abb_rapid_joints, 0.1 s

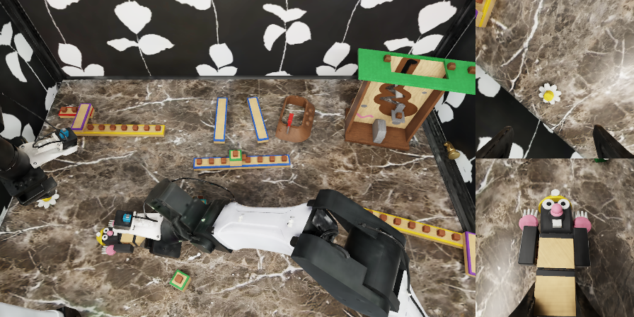R joints 63 127 82 0 -17 -20, 214 213 36, 4 73 -68, 100 -3 2, 31. L joints 22 90 73 -58 -2 71, 308 432 140, 22 12 -97, -73 -64 -25, 81. Camera 1 5 712, 53 1 -85, 0 -100 -1
T_ROB_R: MoveAbsJ [62.6,127.4,81.9,-0.2,-17.4,-19.8], vmax, fine, tool0;
T_ROB_R: g_MoveTo 31.0;
T_ROB_L: MoveAbsJ [21.9,90.5,73.0,-57.9,-2.0,71.2], vmax, fine, tool0;
T_ROB_L: g_MoveTo 81.2;

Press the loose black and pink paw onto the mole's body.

T_ROB_R: MoveAbsJ [62.4,128.9,81.0,2.3,-17.5,-20.4], vmax, fine, tool0;
T_ROB_R: g_MoveTo 0.0;
T_ROB_L: g_MoveTo 82.3;
